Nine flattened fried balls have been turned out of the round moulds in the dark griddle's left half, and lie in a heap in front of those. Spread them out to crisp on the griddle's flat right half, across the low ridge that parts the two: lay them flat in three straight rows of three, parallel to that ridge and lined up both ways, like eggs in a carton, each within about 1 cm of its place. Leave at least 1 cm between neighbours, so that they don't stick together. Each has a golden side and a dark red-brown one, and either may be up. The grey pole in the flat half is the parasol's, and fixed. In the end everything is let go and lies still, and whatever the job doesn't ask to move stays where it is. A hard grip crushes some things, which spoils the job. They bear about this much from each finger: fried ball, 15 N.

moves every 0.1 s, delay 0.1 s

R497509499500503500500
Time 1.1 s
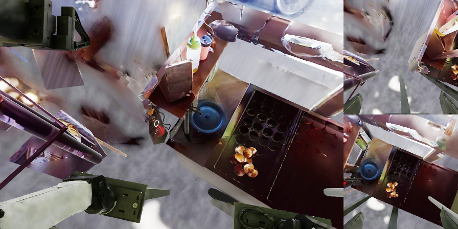C566 R580561296510587549598498483092 L449565317510589545599497483092

R494518498499507500500
R491529496499512500500
R488533494500516500500
R490531492500518500500
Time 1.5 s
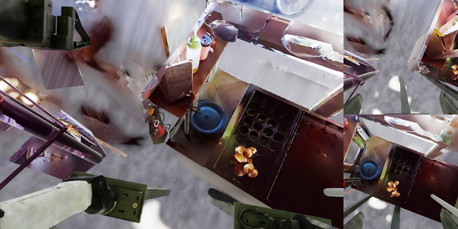C566 R577569296512588546598498478092 L449565317510589545599497483092

R491532492500520500500
R492534494500521500500
R492534493500521500500
R493535493501522499460
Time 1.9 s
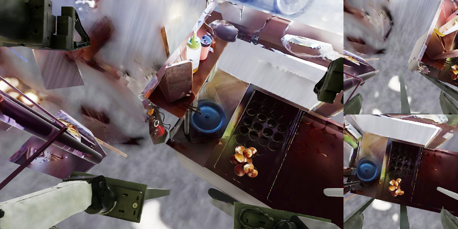C566 R572581294518589541593498464092 L449565317510589545599497483092

R493535494502523499460
R494533494502522499480
R494534494502522499500
R493535494502523499500
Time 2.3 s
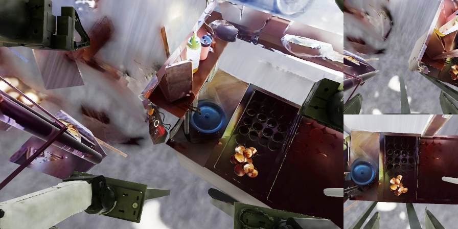C566 R569594292525590535585497448052 L449565317510589545599497483092

R494534495502522499500
R494535496502522500500
R494539496501522500500
R494538495501521499500
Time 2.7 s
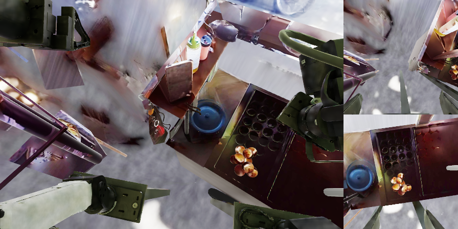C566 R565606291531591529574497433051 L449565317510589545599497483092

R494538495501522499500
R494539495502522499500
R494538495502521499500
R494538495502521499500
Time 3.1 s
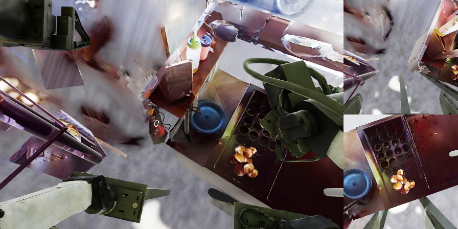C566 R562620290535591521560496420051 L449565317510589545599497483092

R494539496502521499500
R495538495502520499500
R496539494502520499500
R495540494502520499500
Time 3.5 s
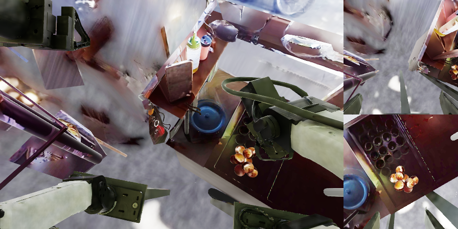C566 R560633289537592514544496410051 L449565317510589545599497483092

R496538494501519499500
R496539493501520499500
R496540494502520500500
R495539493501519500500
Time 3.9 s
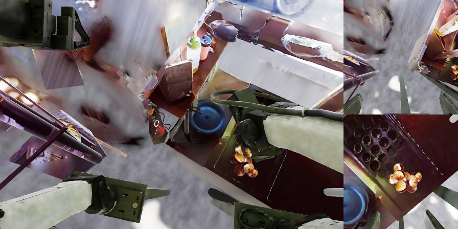C566 R558646288539592507527496404051 L449565317510589545599497483092

R496540492500517500500
R495542493501516501500
R494544494501515501500
R495528494500511501500
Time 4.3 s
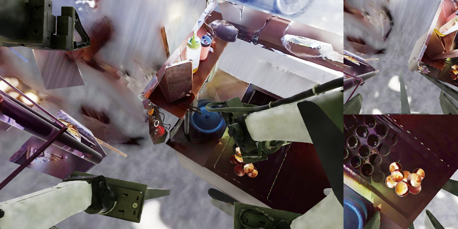C566 R558660287540592500510496401051 L449565317510589545599497483092

R496527495500507501500
R494527503503504501500
R495530500
R496526499
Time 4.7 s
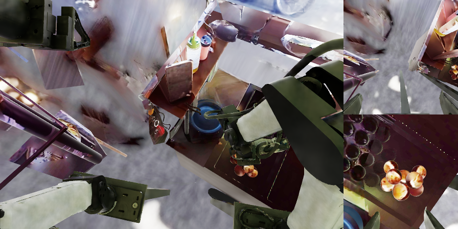C566 R558671285539592497502496400051 L449565317510589545599497483092

R496518502501501500500
R496515503
R496513503
R496513503
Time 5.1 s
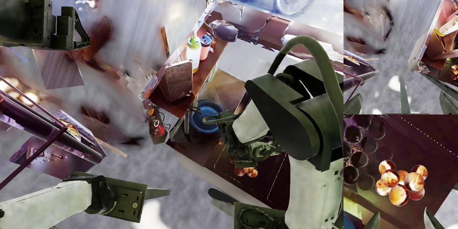C566 R557677285540592496501495400051 L449565317510589545599497483092

R496511502
R497511503
R497510503
R497510502
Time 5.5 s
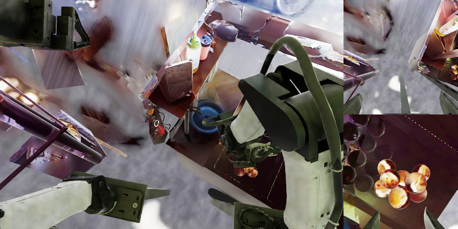C566 R557680285540592496501496400051 L449565317510589545599497483092

R497508502
R497505502
R497503502
R497502503
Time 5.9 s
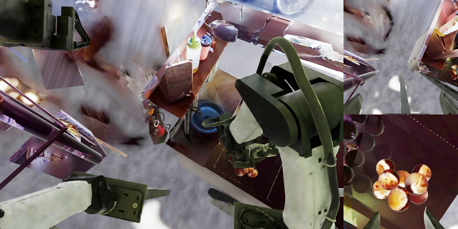C566 R557682285540592496501495400051 L449565317510589545599497483092

R497502502
R497502502
R497502502
R498501501
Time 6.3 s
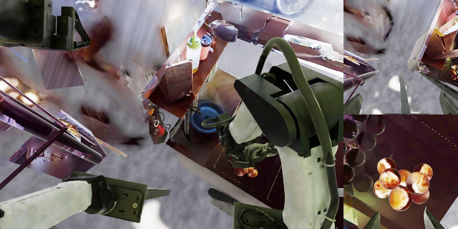C566 R557682285539592497501496400051 L449565317510589545599497483092

hold
hold
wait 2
R500508501
R500516502
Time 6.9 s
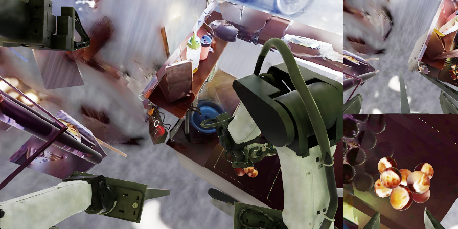C566 R556683285539592497501497400051 L449565317510589545599497483092

R500524501
R500525500
R500523500
R500516500
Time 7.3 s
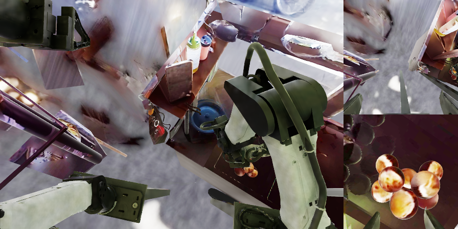C566 R556691286539592498501497400051 L449565317510589545599497483092

R500513500
R500511500
R501510499
R501508499
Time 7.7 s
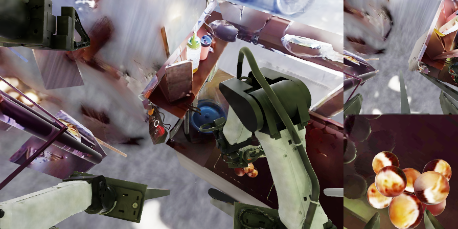C566 R556696286539592498501497400051 L449565317510589545599497483092

R501507499
R501507499
R501508499
R501506499
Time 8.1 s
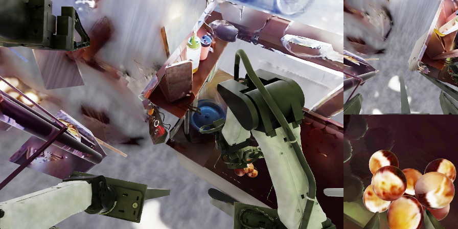C566 R556698286539592497501497400051 L449565317510589545599497483092

R500503500
R500501500
hold
hold
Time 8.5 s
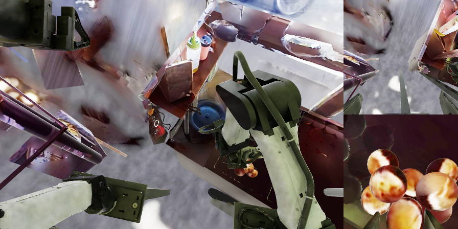C566 R556700286539592497501497400051 L449565317510589545599497483092

hold
R501500499500500500495
R501500499500500500495
R501500500500500500495
R500500500500500500495
R500500500500500500495
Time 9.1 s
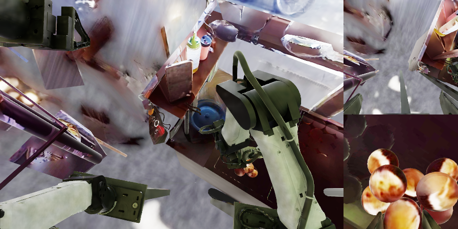C566 R556700286539592498501497400045 L449565317510589545599497483092

R501500499500500500495
hold
hold
hold
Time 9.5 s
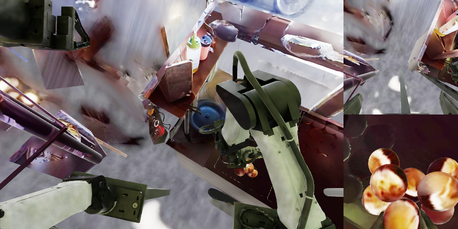C566 R556700287539592498501497400039 L449565317510589545599497483092

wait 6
R499494504501500501500
R497489509502500501500
R498481507
R498473507
R499470502500500500500
R501472497
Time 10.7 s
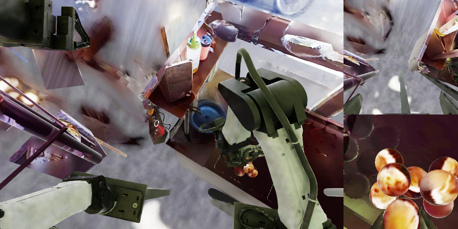C566 R555696288539592499501499400039 L449565317510589545599497483092

R501480497
R501486499
R500491500
R500491500
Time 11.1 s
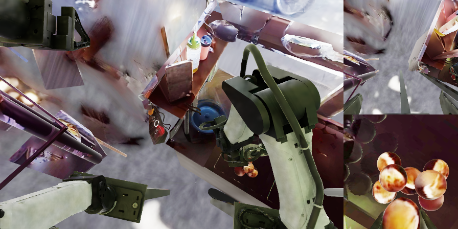C566 R556692287539592499501498400039 L449565317510589545599497483092

R500491500
R500491500
R500493502
R500496501
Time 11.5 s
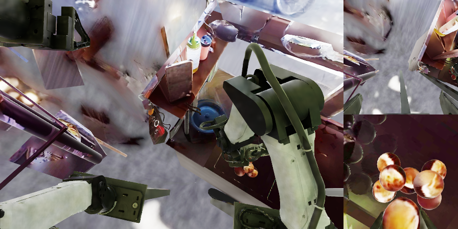C566 R556690287539592499501498400039 L449565317510589545599497483092

hold
hold
hold
hold
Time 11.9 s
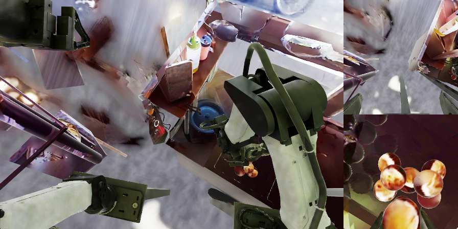C566 R556690287539592499501498400039 L449565317510589545599497483092

hold
R509500500
R519499499
R532499499
R540498501
R539498501499497499500
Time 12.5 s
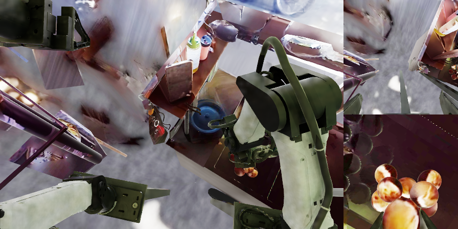C566 R562689286538593497498498400039 L449565317510589545599497483092

R540497500498495499500
R541497501499494498500
R544497501499494498500
R544497500499494498500
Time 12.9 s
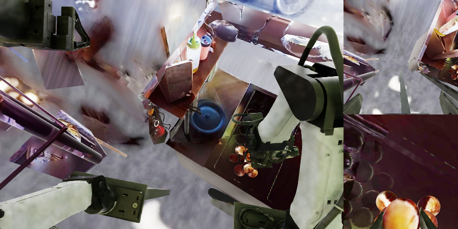C566 R575689285536593497496498400039 L449565317510589545599497483092

R545497500498494498500
R544497500498493498500
R544498501499493498500
R544498502499493499500
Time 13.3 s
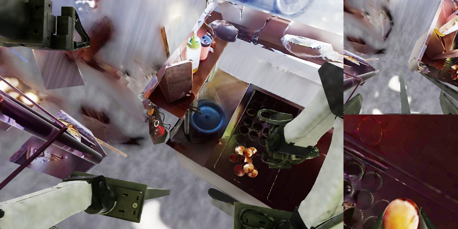C566 R590688284537593496495498400039 L449565317510589545599497483092

R543499503499493499500
R544499507500493499500
R546499511502494499500
R546499511502494499500
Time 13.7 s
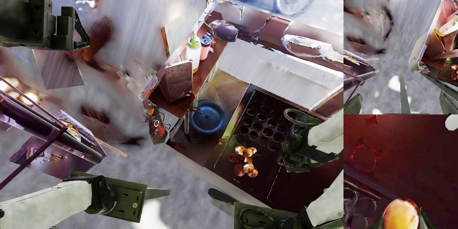C566 R603688281537593494496495400039 L449565317510589545599497483092

R546500510502494500500
R546501509502494500500
R545502507501494500500
R543505504500495500500
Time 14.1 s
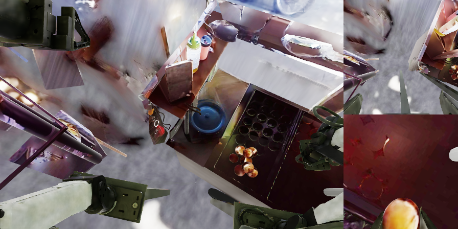C566 R619687283538593496497497400039 L449565317510589545599497483092

R543507503499495501500
R541510501499495502500
R538514499499495502500
R532516499499495502500
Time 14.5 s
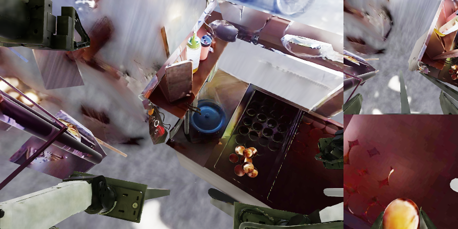C566 R634686284539592497497498400039 L449565317510589545599497483092

R527517499499496502500
R522517500499496502500
R517515500499497502500
R511517500499497502500
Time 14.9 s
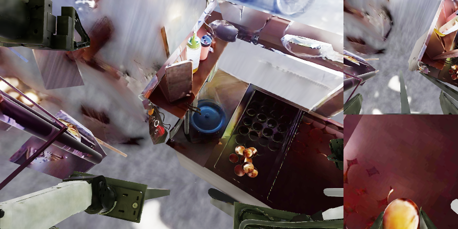C566 R643688283539592498499498400039 L449565317510589545599497483092

R508519500500497502500
R505521499500498502500
R505520499
R506519500
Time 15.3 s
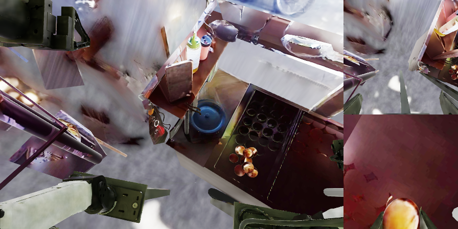C566 R645691283538593497500497400039 L449565317510589545599497483092

R507518501
R507517501
R505515500
R504513501
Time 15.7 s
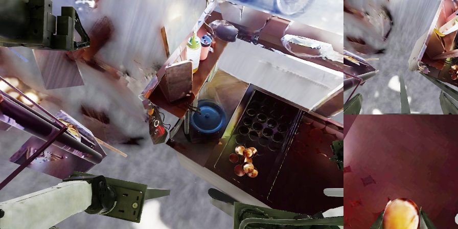C566 R647693283537593497500497400039 L449565317510589545599497483092

R502512501
R502512501
R502512501
R502512501
R501509500
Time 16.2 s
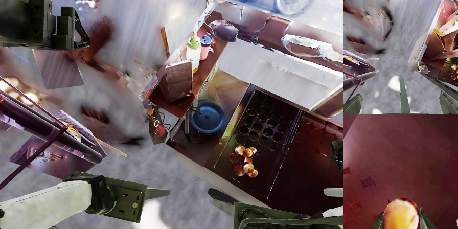C566 R647694283537593497500497400039 L449565317510589545599497483092

R501504500
R502501501
R502500501
hold
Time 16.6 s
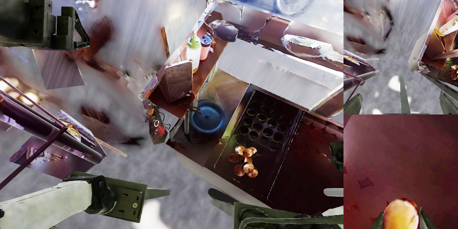C566 R647696283537593498501498400039 L449565317510589545599497483092

hold
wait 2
R503506500
R506511501
R505512501
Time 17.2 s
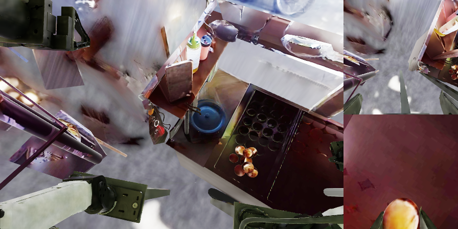C566 R648697284537593498501498400039 L449565317510589545599497483092

R503511500
R503509501
R503509501
R502508501
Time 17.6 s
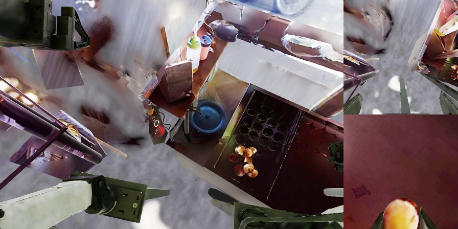C566 R649701284537593498501498400039 L449565317510589545599497483092

R501506501
R501506501
R501506501
R500506500
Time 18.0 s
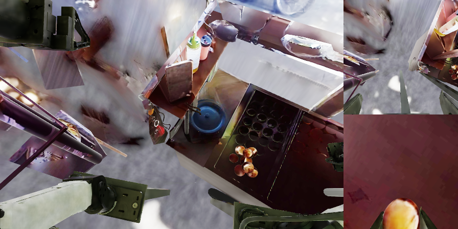C566 R650703284537593498501498400039 L449565317510589545599497483092

R499504500
hold
hold
hold
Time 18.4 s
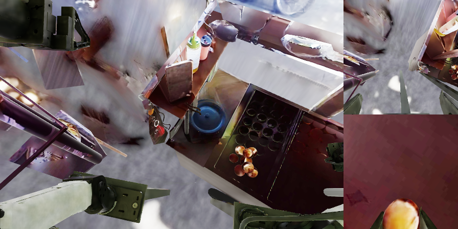C566 R650704284537593498501498400039 L449565317510589545599497483092

hold
R499501500500500501518
R499500499500500501518
R499500499500500500509
hold
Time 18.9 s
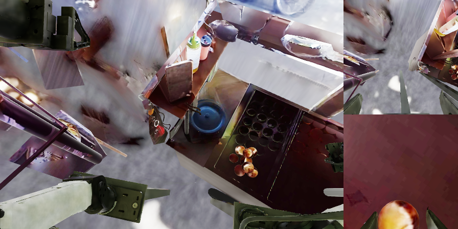C566 R650705284537593498501498400056 L449565317510589545599497483092

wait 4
R504488503501500499500
R509475506502500497500
R509466506502500497500
R511456508502500497500
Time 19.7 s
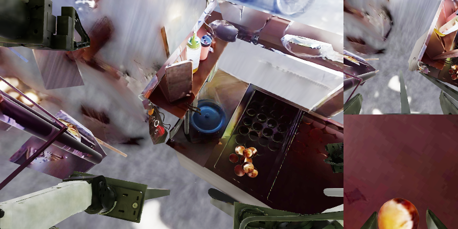C566 R649704283536593498501498400056 L449565317510589545599497483092

R507446508502499496500
R500441507502499496500
R485448504502497497500
R476457504501495498500
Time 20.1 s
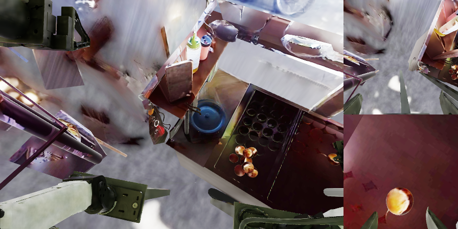C566 R649691283537593499501498400056 L449565317510589545599497483092

R469467506501494498500
R466476509502493498495
R464480509502493497495
R463484508502493497500
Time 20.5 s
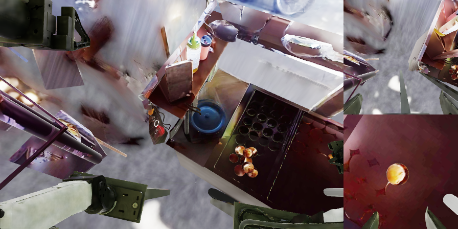C566 R637684282537593501507498400054 L449565317510589545599497483092

R462486507502494498500
R462487507502494497500
R463487506502495497500
R463488506502495497500
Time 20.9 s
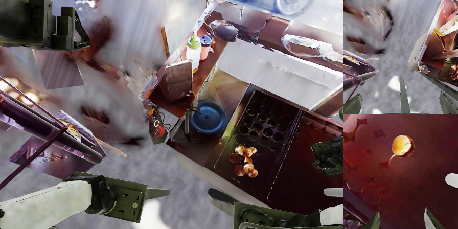C566 R623683282536593504517498401052 L449565317510589545599497483092

R464488505502496497500
R464488505502497497500
R464489505503497496500
R463490504503497496500
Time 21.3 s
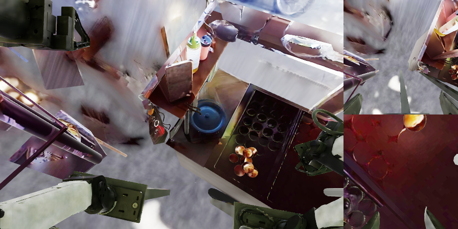C566 R608682282535593508525499403052 L449565317510589545599497483092

R463491502502497497500
R463493501502498497500
R464493502502498497500
R462495500502498497500
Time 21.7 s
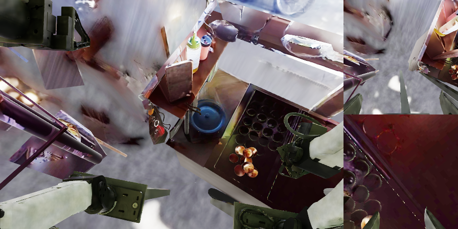C566 R594682282534593511533499406052 L449565317510589545599497483092

R476495499502501497500
R476497497501501498500
R471498495500500498500
R461500493500498498500
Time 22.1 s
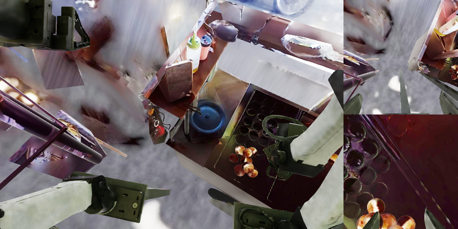C566 R583682283534593514538500407052 L449565317510589545599497483092

R462503490499499498500
R468505487498502498500
R475505487499503497500
R481504491500504497500
